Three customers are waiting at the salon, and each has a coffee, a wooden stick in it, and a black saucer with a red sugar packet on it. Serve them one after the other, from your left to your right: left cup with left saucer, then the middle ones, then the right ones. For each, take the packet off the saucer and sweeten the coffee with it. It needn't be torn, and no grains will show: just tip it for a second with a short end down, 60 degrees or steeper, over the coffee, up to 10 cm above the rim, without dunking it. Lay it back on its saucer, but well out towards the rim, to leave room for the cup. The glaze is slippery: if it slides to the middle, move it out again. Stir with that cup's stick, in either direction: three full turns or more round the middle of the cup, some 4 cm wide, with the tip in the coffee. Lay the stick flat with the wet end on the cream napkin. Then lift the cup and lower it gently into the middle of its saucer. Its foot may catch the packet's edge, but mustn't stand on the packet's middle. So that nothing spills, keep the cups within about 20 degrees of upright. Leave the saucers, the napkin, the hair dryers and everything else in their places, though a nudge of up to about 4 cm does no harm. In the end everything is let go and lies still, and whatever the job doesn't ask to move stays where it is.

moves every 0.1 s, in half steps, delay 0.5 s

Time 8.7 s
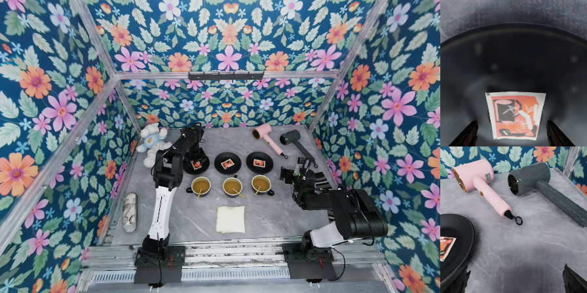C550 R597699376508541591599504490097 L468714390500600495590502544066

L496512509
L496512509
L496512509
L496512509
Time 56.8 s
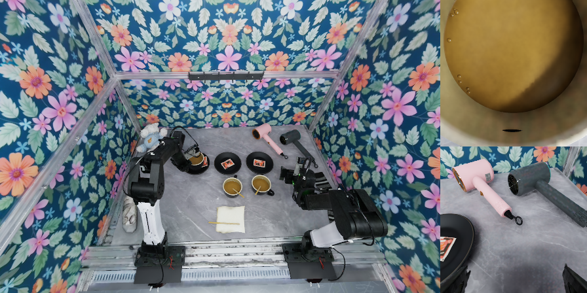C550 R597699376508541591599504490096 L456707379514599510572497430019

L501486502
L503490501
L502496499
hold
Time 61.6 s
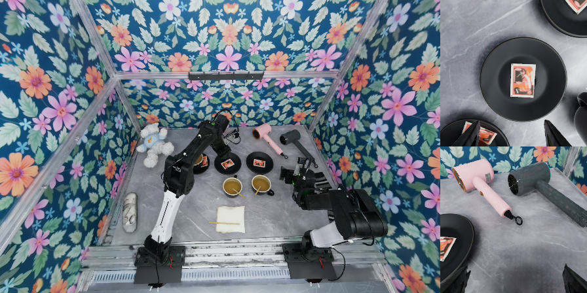C550 R597699376508541591599504490096 L508690394524595519556502417062

L503568486485502514500
L503568486485502514500
L499564487485500514500
L492562484484500512500
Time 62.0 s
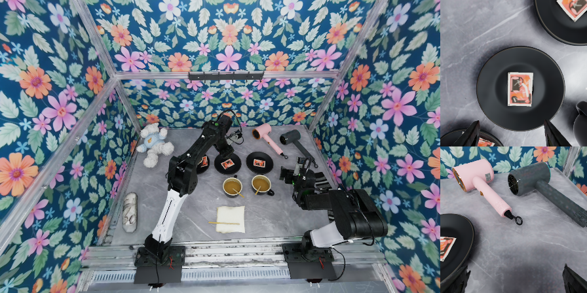C550 R597699376508541591599504490096 L511691395525595518555502416062

L488560481482500513500
L488560481484500512500
L487558482484498512500
L487560482484498512500
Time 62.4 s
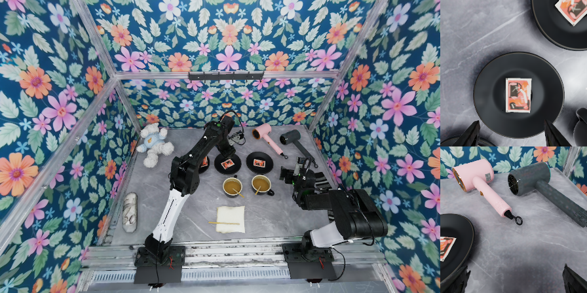C550 R597699376508541591599504490096 L514693395525595519554502416062

L488558481484500512500
L489548483486500511500
L492526486491500508500
L497502495
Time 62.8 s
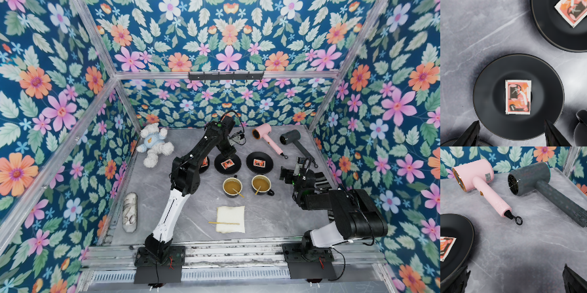C550 R597699376508541591599504490096 L514693395525595518554502416062

L501488502
L503486505
L503486505
L503486505
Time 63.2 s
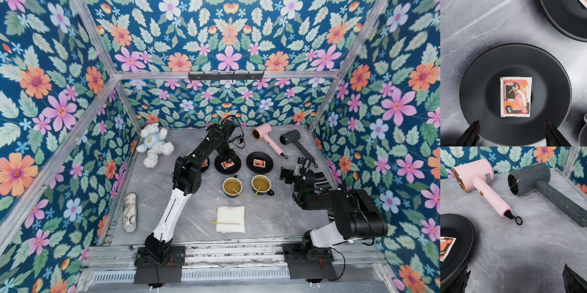C550 R597699376508541591599504490096 L512701393520597512554499416062

L503490505
L502490503
L502492503
hold
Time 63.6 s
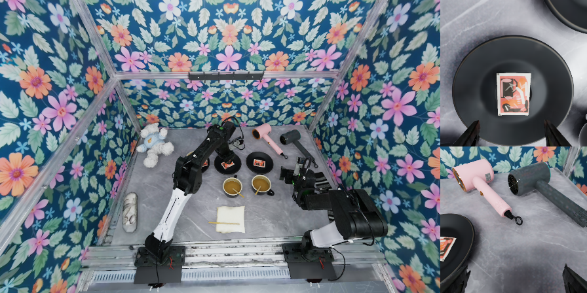C550 R597699376508541591599504490096 L512702392518598510554499416062

hold
L508510509505500497500
L515522517510500494500
L514540510508500495500
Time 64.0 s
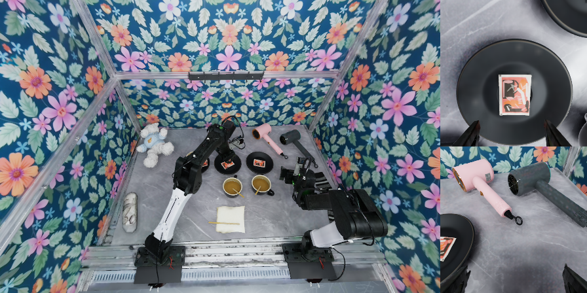C550 R597699376508541591599504490096 L512701393519598511554499416062

L509536504507502496500
L509518506508500495500
L508502509510500494500
L507490512510500494500
L506490510508500495500
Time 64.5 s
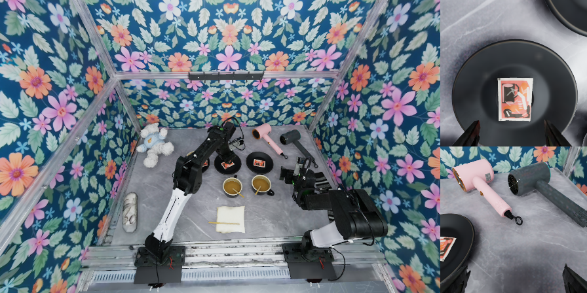C550 R597699376508541591599504490096 L512707392518598510554498416062

L505492508507500496500
L505498504505500497500
L504498502
L503504501
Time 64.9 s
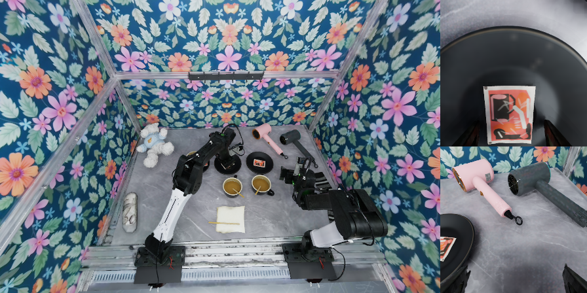C550 R597699376508541591599504490096 L512713391518598509554498416062

L501510497
L500512496500500500500
L500512496
L500512496
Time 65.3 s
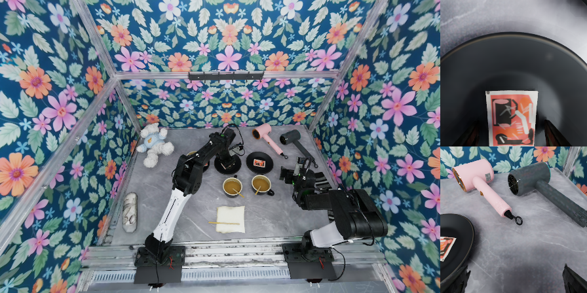C550 R597699376508541591599504490096 L513714392519598511554499416062

L500512496
L500512496
L500512496
L500512496
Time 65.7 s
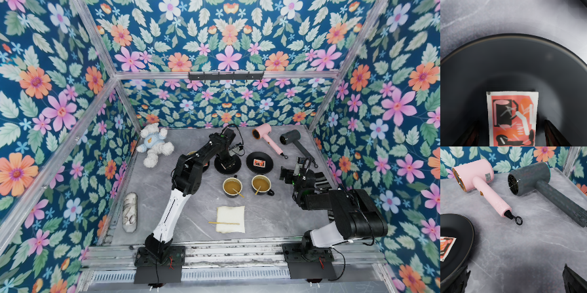C550 R597699376508541591599504490096 L513714393519597512554500416062

L500512496
L500512496
L500512496498500501495
L500512496498500501495
L500512496498500501492
L498512497497500502492
L497512495497502502492
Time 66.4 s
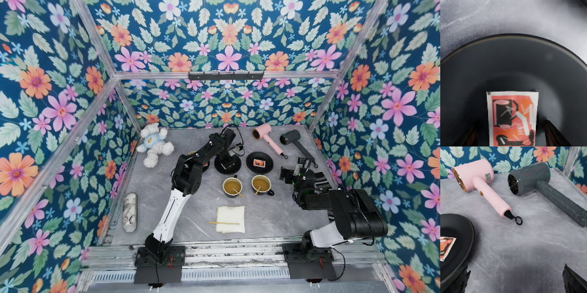C550 R597699376508541591599504490096 L513714393520597513554500416062

L496512493497500502492
L496512493497500502492
L496512493497500502492
L494512494495500503492
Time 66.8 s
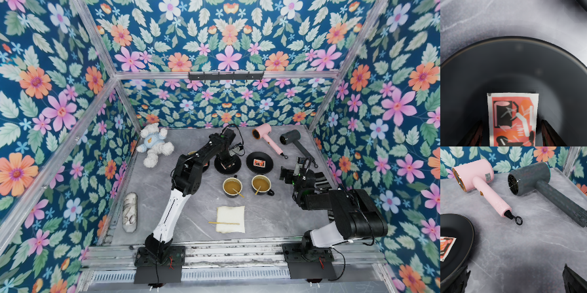C550 R597699376508541591599504490096 L514714393520597513554500416055

L494512494495500503495
L494512494497500502495
L491512489493500504506
L488514484492500505500
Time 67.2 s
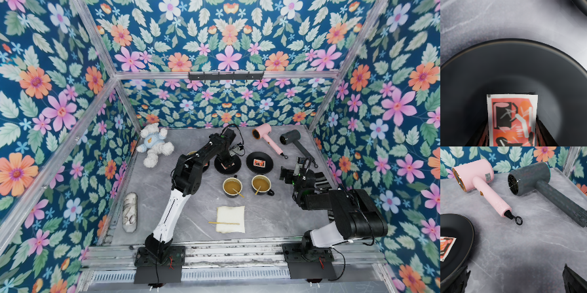C550 R597699376508541591599504490096 L514714393520597514554501416045

L488502484490500506500
L487492482488500507500
L491468489492500505500
L496446498
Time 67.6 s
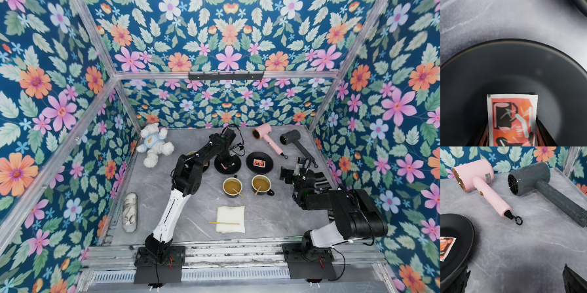C550 R597699376508541591599504490096 L514714393520597514554500416044

L503434508502500499500
L507432515507500496500
L501454506
L499472503
L501482502
L501482506
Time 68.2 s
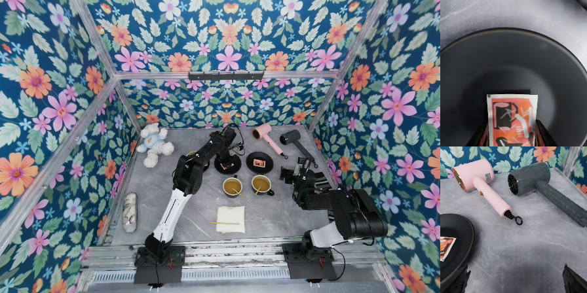C550 R597699376508541591599504490096 L513711391518598509554498416044

L503482508
L504484507
L503490505
L502492503
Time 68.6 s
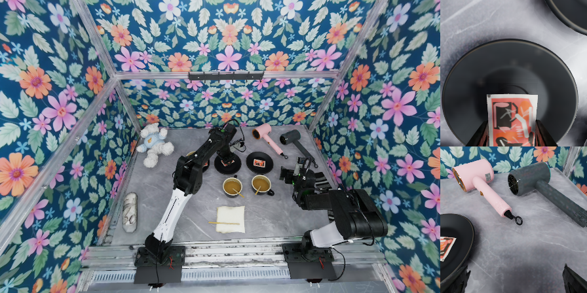C550 R597699376508541591599504490096 L513706392518598510554499416044

L500492504
hold
hold
hold
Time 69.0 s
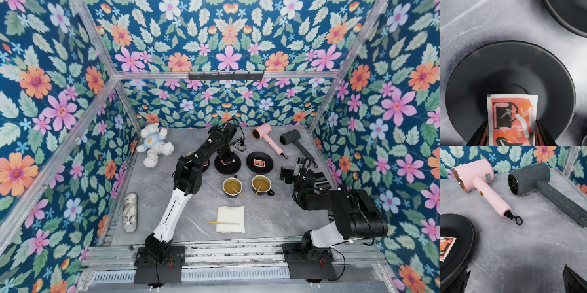C550 R597699376508541591599504490096 L513705392519598511554499416044

hold
L514488510508504490500
L525472522517506478500
L527450516524510466500
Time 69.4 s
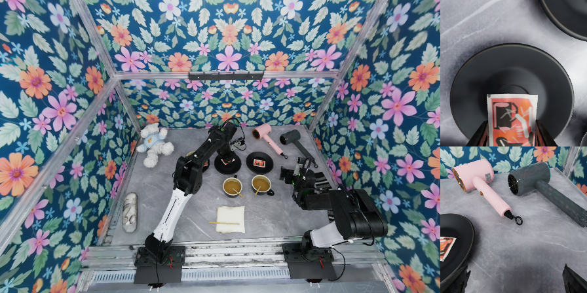C550 R597699376508541591599504490096 L514703393519597512554500416044

L526414507530512458500
L528372504540512447500
L530350510547512440500
L530356503546512438500
L531372493543514437500
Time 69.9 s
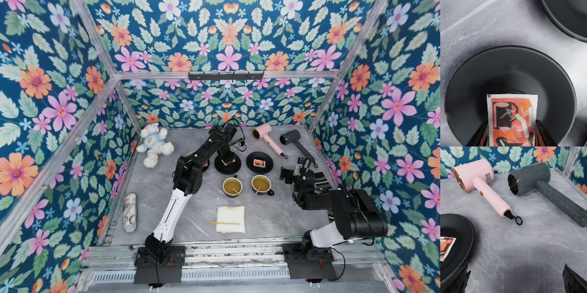C550 R597699376508541591599504490096 L515706392521597511553498415044

L529390479540514440500
L530394469540514440500
L530394465540514440500
L528392461541514437500
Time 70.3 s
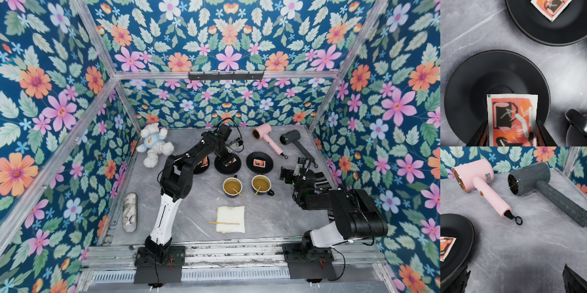C550 R597699376508541591599504490096 L515696388540590519549497413044

L526398458539512438500
L522406456537510442500
L522414456535510443500
L522418456534510446500
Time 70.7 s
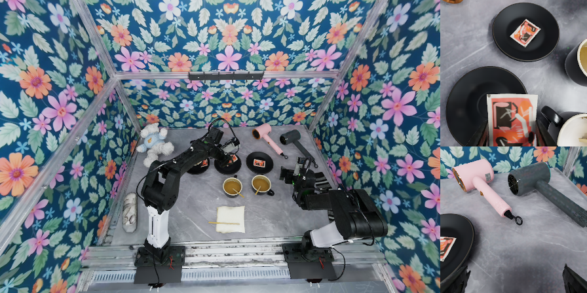C550 R597699376508541591599504490096 L517687381560575527544496410044

L519424455534510448500
L517426456532510449500
L517428456533510451500
L518432453532512454500
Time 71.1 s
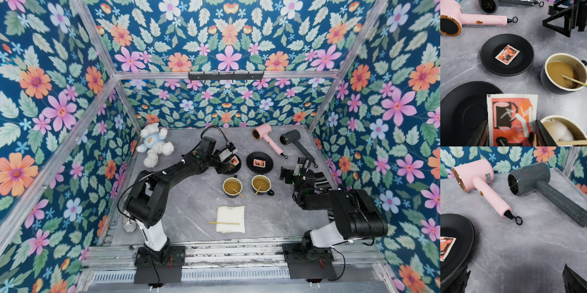C550 R597699376508541591599504490096 L518681372577556531540496408044

L515436455531510455500
L512438455530510458500
L510450463526508462500
L507462470521508470500
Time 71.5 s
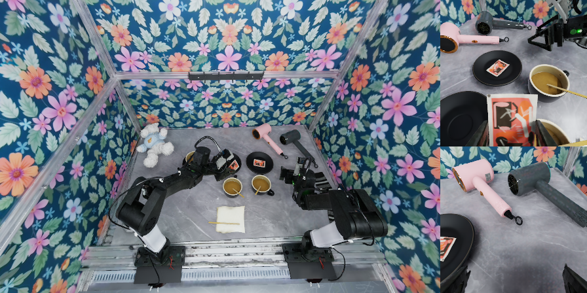C550 R597699376508541591599504490096 L518680365586539533537495407044

L504476476516506476500
L502482477513506480500
L502484480511504484500
L501486483510504486500
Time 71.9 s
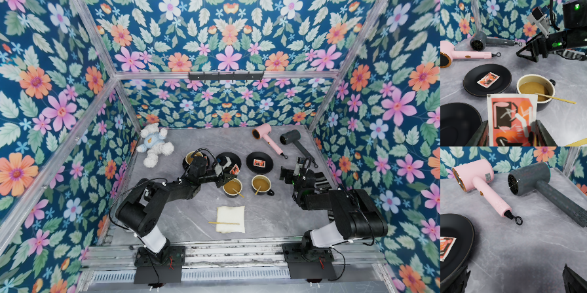C550 R597699376508541591599504490096 L520679358592523532534497406044

L500490486508504490500
L499494484506504491500
L499494484506504491500
L499490484507504493500
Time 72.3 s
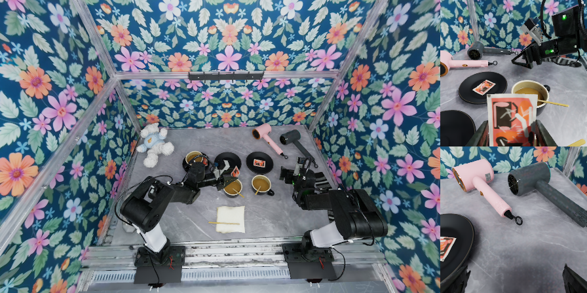C550 R597699376508541591599504490096 L520679356594514531532497405044

L499484487507502493500
L500482488507502493500
L500482488507502493500
L500482488507502493500
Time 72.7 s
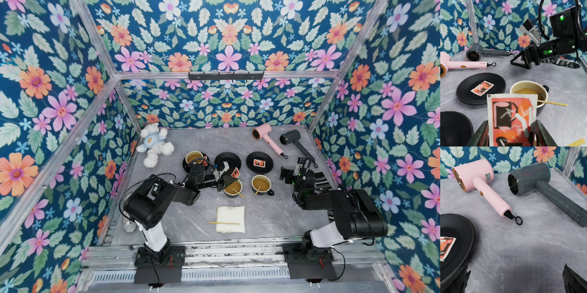C550 R597699376508541591599504490096 L521680355594512531531497405044

L501484490507502496500
L500486493505502497500
L500488496
L499490498
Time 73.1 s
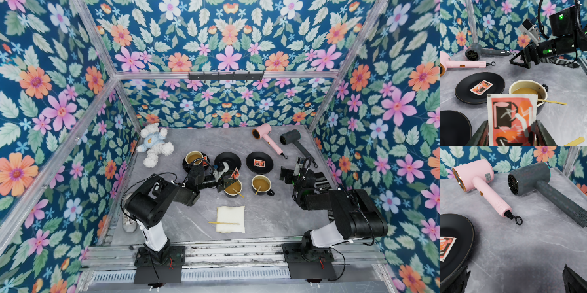C550 R597699376508541591599504490096 L521681355595511530531496405044

L499490498
L498492501
L500494500
hold
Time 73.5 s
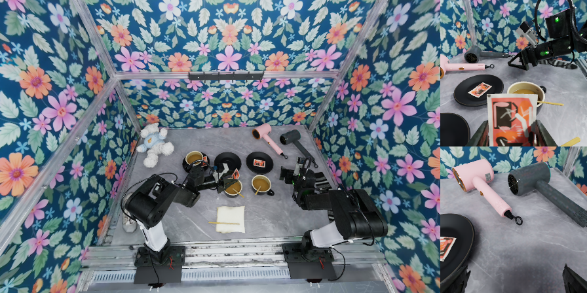C550 R597699376508541591599504490096 L521680354595510530530498405044

hold
hold
L497526514504504514500
L494550525507508526500
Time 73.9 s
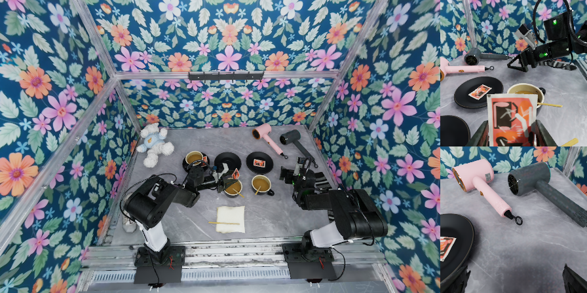C550 R597699376508541591599504490096 L521679353595508529530498404044

L491554550513508536500
L487556574517506542500
L484564581514502548500
L483574574510502550500
L480580567506500555500
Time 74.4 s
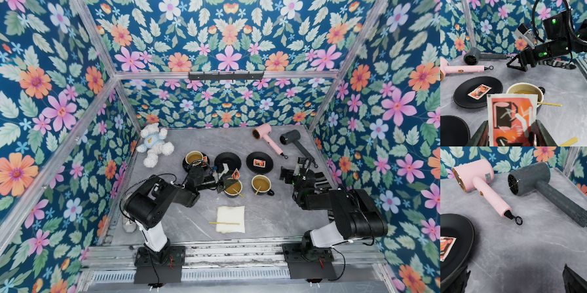C550 R597699376508541591599504490096 L521680353595510528528500404044

L477582569503496557500
L472580569499494562500
L470580568498492565500
L466580566493492568500
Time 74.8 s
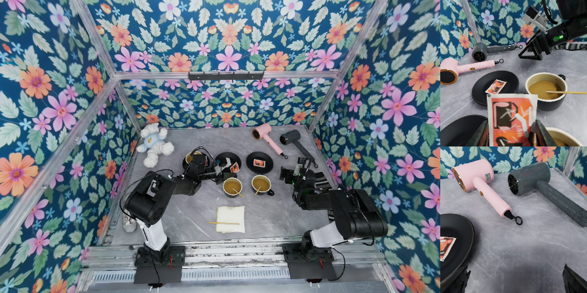C550 R597699376508541591599504490096 L520681365593522529526516405044

L463584561489490568500
L460586553485490571500
L460586546481490571500
L460586542478492570500
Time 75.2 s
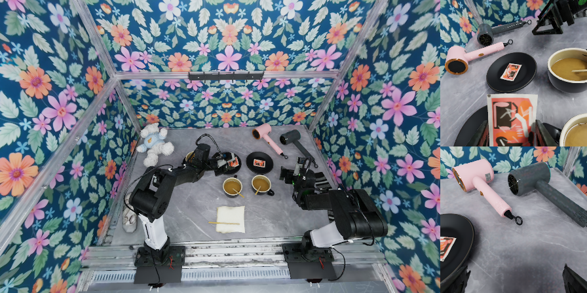C550 R597699376508541591599504490096 L519685376586540532522528407044

L461584536476492571500
L463584528474494568500
L464584522474494568500
L472580522477496561500
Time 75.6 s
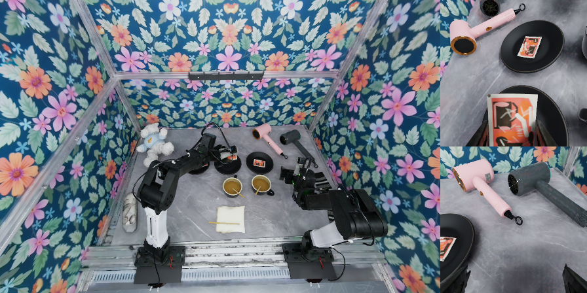C550 R597699376508541591599504490096 L517689389570561538518536408044

L477576519479496553500
L476568503482498539500
L481566496484500531500
L485562495487500525500
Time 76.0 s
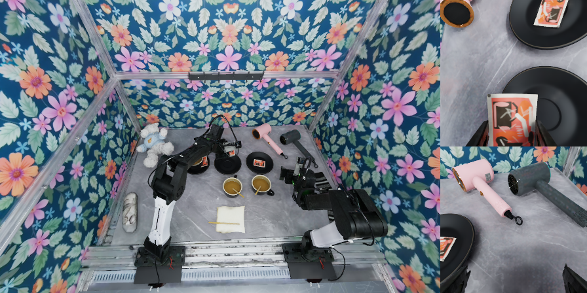C550 R597699376508541591599504490096 L515694400548579538513536408044

L494554501493500519500
L493556493491502515500
L489556486490502514500
L488556484489502512500
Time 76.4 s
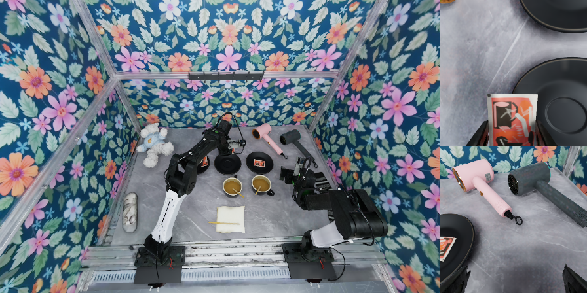C550 R597699376508541591599504490096 L515700406532588536508535407044

L488560484489500512500
L487566482487500513500
L487566482487500510500
L490560485489502509500
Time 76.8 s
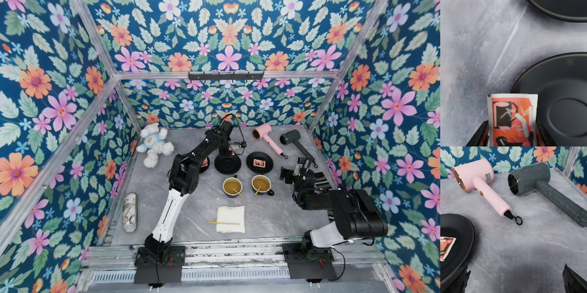C550 R597699376508541591599504490096 L515703407527590535506535407044

L492556486489502509500
L493544493491502508500
L495542492493502507500
L493540493493502507500
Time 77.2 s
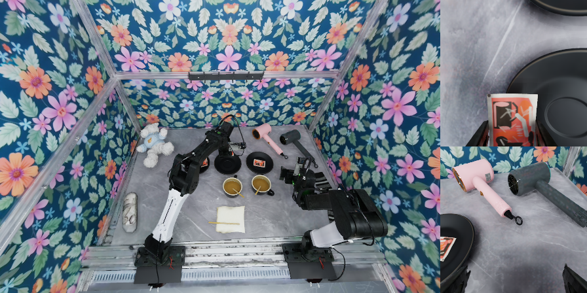C550 R597699376508541591599504490096 L514704406526590534506534406044

L494540494493502507500
L493536493493500507500
L494526494494500506500
L498506497
